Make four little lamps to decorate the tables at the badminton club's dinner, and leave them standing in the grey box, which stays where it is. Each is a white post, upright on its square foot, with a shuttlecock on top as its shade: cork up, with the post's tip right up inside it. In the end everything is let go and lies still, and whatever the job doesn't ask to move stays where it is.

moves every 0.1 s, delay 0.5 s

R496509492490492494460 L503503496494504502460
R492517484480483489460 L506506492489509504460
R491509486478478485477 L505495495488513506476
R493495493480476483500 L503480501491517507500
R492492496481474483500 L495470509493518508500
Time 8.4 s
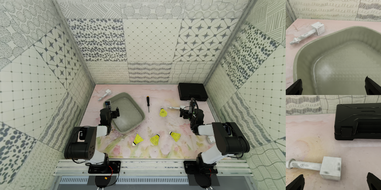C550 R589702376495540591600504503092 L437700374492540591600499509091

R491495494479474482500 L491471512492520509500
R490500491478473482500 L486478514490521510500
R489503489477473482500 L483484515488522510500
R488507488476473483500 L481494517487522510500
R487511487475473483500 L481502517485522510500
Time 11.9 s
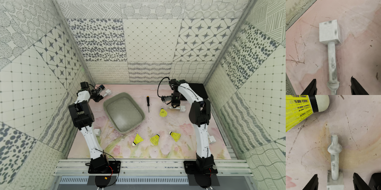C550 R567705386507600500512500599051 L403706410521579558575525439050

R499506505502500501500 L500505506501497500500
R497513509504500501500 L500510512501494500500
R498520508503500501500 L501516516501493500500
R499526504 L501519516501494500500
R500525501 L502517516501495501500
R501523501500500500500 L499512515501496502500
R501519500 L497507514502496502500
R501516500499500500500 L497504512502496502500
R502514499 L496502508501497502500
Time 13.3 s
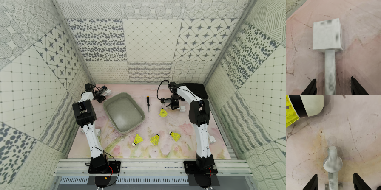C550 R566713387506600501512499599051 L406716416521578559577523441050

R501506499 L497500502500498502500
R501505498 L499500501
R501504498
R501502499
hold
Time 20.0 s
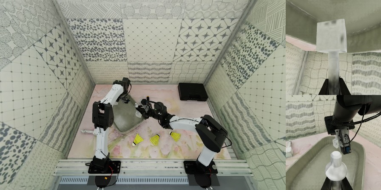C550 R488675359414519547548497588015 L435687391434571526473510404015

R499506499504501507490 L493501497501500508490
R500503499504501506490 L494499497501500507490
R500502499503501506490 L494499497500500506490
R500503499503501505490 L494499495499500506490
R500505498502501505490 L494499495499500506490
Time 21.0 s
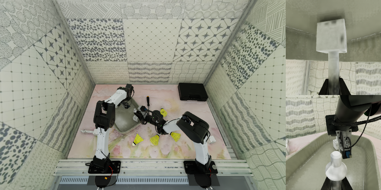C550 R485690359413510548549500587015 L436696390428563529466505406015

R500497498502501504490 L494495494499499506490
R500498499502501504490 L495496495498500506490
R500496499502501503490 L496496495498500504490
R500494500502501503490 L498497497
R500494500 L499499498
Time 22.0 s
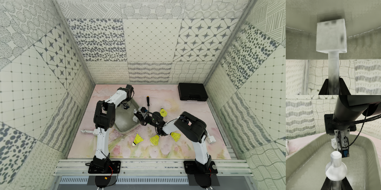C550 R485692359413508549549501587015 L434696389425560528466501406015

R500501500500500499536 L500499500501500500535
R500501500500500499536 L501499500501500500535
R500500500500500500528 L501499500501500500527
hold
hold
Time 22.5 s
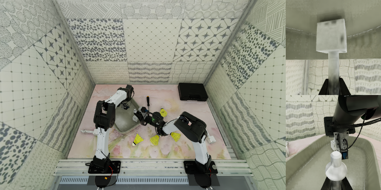C550 R485690359413506550550501587015 L434696389424559528466501406015

hold
hold
R504498498499499499500 L504491493498498500500
R507495496499499498500 L507483484496497501500
R511489493498499497500 L517471487502496498500
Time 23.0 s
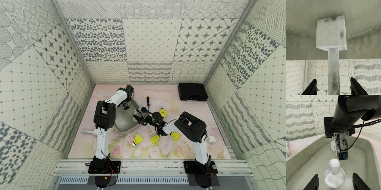C550 R485690359413506550550501587050 L434696389424559528466500406049

R514480492498499498500 L525463493508495495500
R520473490497499498500 L523465494516491492500
R525475489496499496500 L516470491521487488500
R537490488491501492500 L506482483523483486500
R548502491486503489500 L501489480524480484500
R553511493483505487500 L497497478524478483500
R551515493481506486500 L497502478524478482500
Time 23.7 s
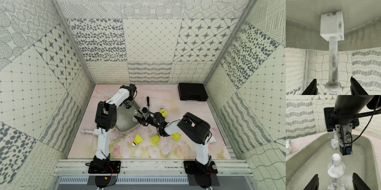C550 R488688356414509550550501587050 L440688387425559529468505406049

R547516491480505486500 L496506479525477482500
R545518489479504486500 L495507481526476481500
R545520488479504486500 L495507484527475481500
R545522486478504486500 L494508485527475481500
R545522484478504486500 L493509486526475481500
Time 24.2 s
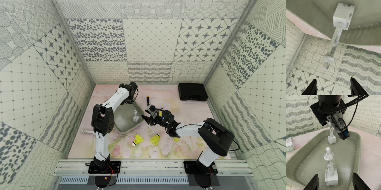C550 R501681352416517552553504585050 L442679382427560533486534407049

R546521483478504486500 L491510486526474481500
R546517484478505487500 L489510487526473481500
R545512484479504487500 L489511487526473482500
R545507485480504488500 L490511487526473482500
R546504484481503488500 L490511487526472482500
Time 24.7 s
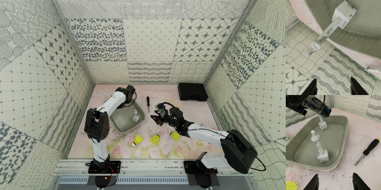C550 R520682351426539554562511577050 L440680372430563532520561423049

R548505483480504487500 L490511488526472482500
R549505482480503487500 L489512488526472482500
R550504481479504487500 L488513487525472483500
R551504480479504487500 L488513487525471483500
R550505480479504487500 L488513487525471483500
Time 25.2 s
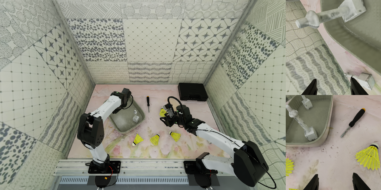C550 R538687348439562550573518567050 L435682364432566530550573453049

R550507480478504487500 L488513487525471484500
R551509480477504487500 L487514487524471484500
R552508480477505486500 L486514487524470485500
R553507480478505486500 L486515487523470485500
R552507479478505486500 L485515486523470486500
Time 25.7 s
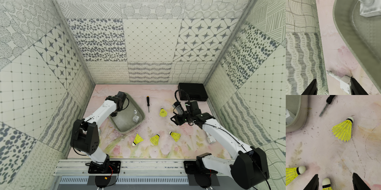C550 R557688347456580542583518554050 L430685357433569528571570495049

R553507479478506486500 L485516485523470486500
R552506480478506487500 L484516485523470487500
R551505481478506487500 L483516485523470487500
R549505482479505488500 L482517486522470488500
R547505482481504489500 L481518486522469489500
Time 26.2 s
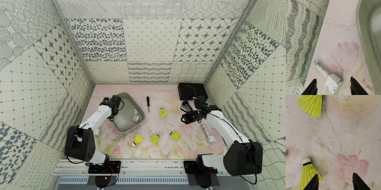C550 R577691345474593525590514540050 L424688350434571525574555538049

R545505482482504491500 L481519486521469490500
R543505482484503493500 L480520485520469491500
R541505484485503494500 L478520484519470491500
R537506484487502495500 L479520485517472493500
R534506484488502497500 L480520486515475494500
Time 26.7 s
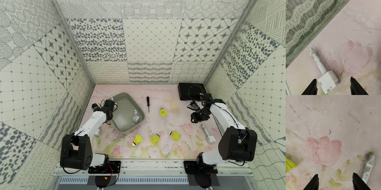C550 R597695344492599507596506527050 L416693342435573520559532574049

R528506485490502498500 L483519491512479495500
R523506487492501499500 L484518494510482496500
R514506488493500500500 L487517496507486497500
R508507488494500501500 L489519496504489497500
R504504488494500502500 L493517497501493497500
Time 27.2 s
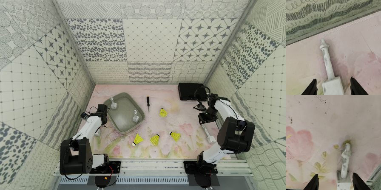C550 R614700342502600493598499519050 L406699334435575511528511595049

R501503487494500503500 L497514499500496497500
R499502486494500503500 L500510501500498497500
R499502486494500503500 L500509501499499497500
R498502486494500503500 L500509500498499497500
R498502485494500503500 L500509499498499497500
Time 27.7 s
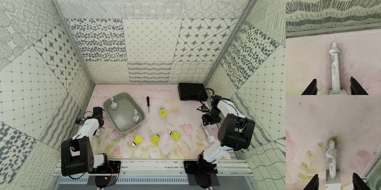C550 R621703341505599489598496517050 L400704330434575506509500600049

R498501486494500503500 L500508499498499498500
R497501488495500503500 L500505500
R497500492496500502500 L500503500
R498500496
R498500498
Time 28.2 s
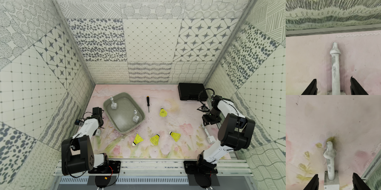C550 R622704340506599489598496517050 L400705330435576505507499600049

R499500500
hold
hold
hold
hold
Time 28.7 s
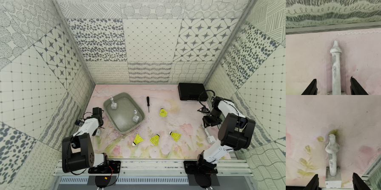C550 R622704337503599484598499517050 L400707330436577504507500600049

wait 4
L495505507502501500500
L489511514504501501500
L485516513503501501500
L485518512502502500500
L487515509501502500500
L488513508
L491511506501502500500
L492509503500502500500
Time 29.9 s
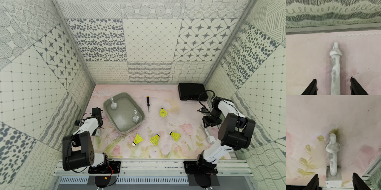C550 R621704337503599483598500517050 L398709331436576504505499600049

L496505504
L498502504
L500500505
L500500504
L500500503
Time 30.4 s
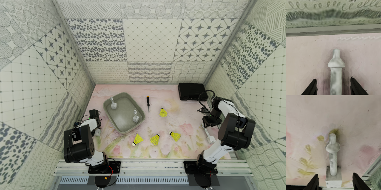C550 R621704337503599483598500517050 L393716331436577502503500600049

L500500503
L500500502
hold
hold
hold
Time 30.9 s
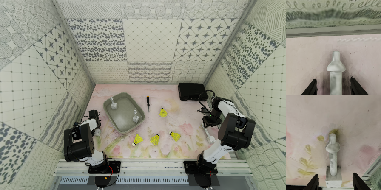C550 R622704337503599483598500517050 L392717331436576503504500600049

hold
L500500500500500500460
L500500500500500500460
L500500500500500500469
L501501499500499499485
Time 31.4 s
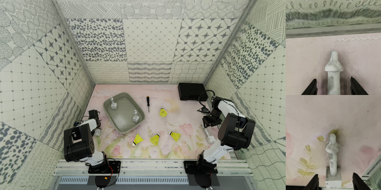C550 R622704337503599484598500517050 L392717332436577504505500600049

L501501499500499499485
L501501499500499500485
L503496500499501499490
L505492500498503499490
L512489506499508500490
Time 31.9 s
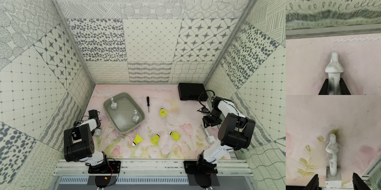C550 R622704337503599484598500517050 L392717332436576504506500600015

L518486512500513500490
L527485519501520501490
L533487522502524501490
L535490521503525501490
L534491522504524501490
L528492522505520502490
L523494521506516502490
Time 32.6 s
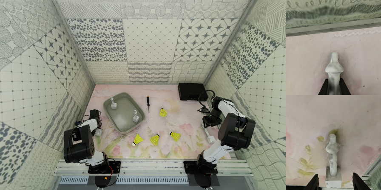C550 R622704337503599484598500517050 L394716332437577505510502599015

L514499515504511502490
L508502509503507501490
L504500508503504501490
L503498508503503501490
L502497508503503501490
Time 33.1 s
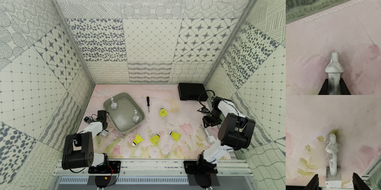C550 R622704337503599484598500517050 L408715338442578524540502592015

L502496508503502501490
L502496507503502501490
L501496506502502501490
L500497504
L500497503
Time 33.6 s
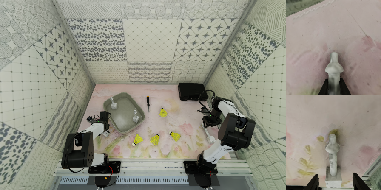C550 R622704337503599484598500517050 L411717339443578528545502589015

L500498501
L500498501
L499498501
L499498501
L499498501
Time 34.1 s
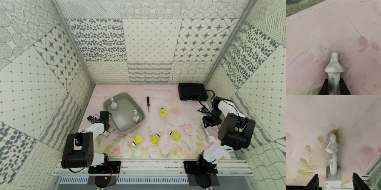C550 R622704337503599484598500517050 L411716341444577530547500588015

L499498501
hold
L499498501
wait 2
R501505503501500500500 L500498501501500500535
R501510505502500500500 L500498501501500500535
R501515504 L500498501501500500527
R499519500
R498522496 L504502496495501493500
R498523495 L508505492490502486500
R498522496 L509504492488503482500
R498520496 L509505491487502480500
R499518496498500501500 L510507489486502480500
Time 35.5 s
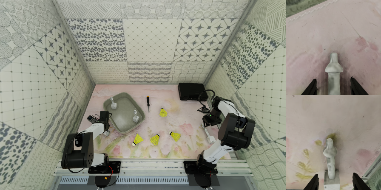C550 R622705339505599487598498517050 L412716341444577531548500588049

R499516495 L511508489486502480500
R498515494497500501500 L511511487485503480500
R498514493497500502500 L511512486485503479500
R498512493497500502500 L511512487485502479500
R498510494497500501500 L512511488485502479500
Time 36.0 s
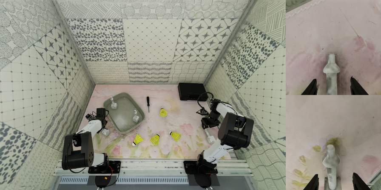C550 R622711338505599487598498517050 L412714342454585526548499588049

R498509494497500501500 L513510489486502479500
R498508494497500501500 L513510488486502478500
R498508494497500502500 L513510487486502478500
R498508494497500502500 L513510487486502478500
R498506495497500501500 L510510490487501480500
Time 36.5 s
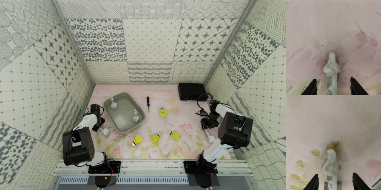C550 R622714337504599486598498517050 L412713342472595516548499588049

R499503497 L506510492488499482500
L506509492491499486500
L508508490493499490500
L511507489494500492500
L510506490495500493500
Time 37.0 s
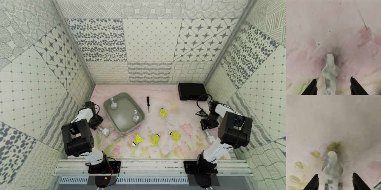C550 R622715336504599485598499517050 L412714342492599506549499587049

L509506491495500494500
L508506491495500494500
L506506493496499495500
L504504495497499497500
L502502497
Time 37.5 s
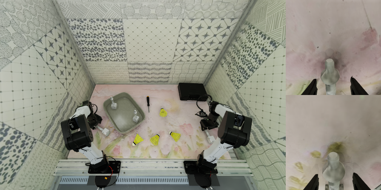C550 R621716336503599484598499517050 L411715343501600501548499588049

hold
hold
hold
R500500499500500500460 L500500500500500500460
R500500499500500500460 L500500500500500500460
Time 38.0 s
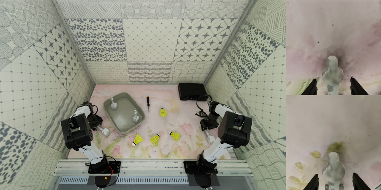C550 R621716336503599484598499517050 L413716340505600497548500588049

R500500499500500500468 L500500500500500500468
R500500500500500500485 L500500500500500500484
R500500500500500500486 L500500500500500500485
R500500500500500500486 L500500500500500500485
R498492494497500501490 L502493494497500499490
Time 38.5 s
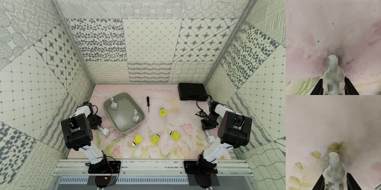C550 R621716336503599484598499517024 L413716340505600497548500588023

R495484489495500503490 L505485489495500498490
R498473495498500501490 L502473495498500499490
R502461505503500499490 L498463504502500501490
R505465510505500498490 L497468506504500502490
R504473507505500498490 L498477504504500502490
R501484501 L501487498
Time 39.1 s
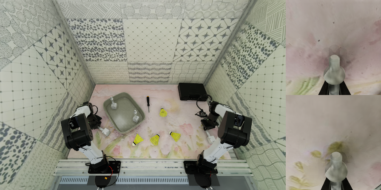C550 R621716335503598483598500517015 L414716340506600496548501588015

R500490499 L501492497
R501490501 L500492499
R501490501 L500493500
R502491502 L500493500
R502492503 L500495501
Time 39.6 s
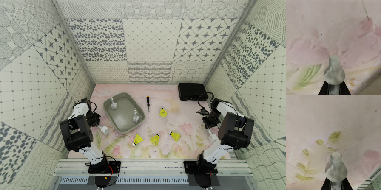C550 R621708336503599483598500517015 L413708341506600496548501588015

R502495503 L500497501
R501499502
hold
hold
R493491500501499504490 L501490502503504500490
